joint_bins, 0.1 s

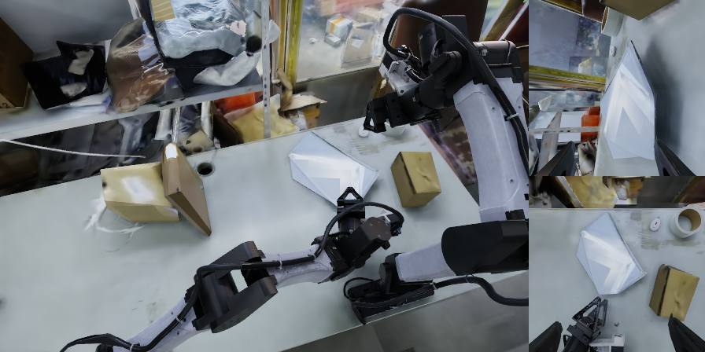R joints -13 78 99 -84 -7 -12, 280 -352 312, 46 3 -89, 2 -100 -2, 92. L joints -81 150 110 13 -49 53, 230 -303 75, 84 -46 -28, -37 -12 -92, 69. Camera -103 32 798, 54 -16 -83, -28 -96 0

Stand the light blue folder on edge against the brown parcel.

128 128 128 128 128 128 255 128 128 127 127 128 127 192
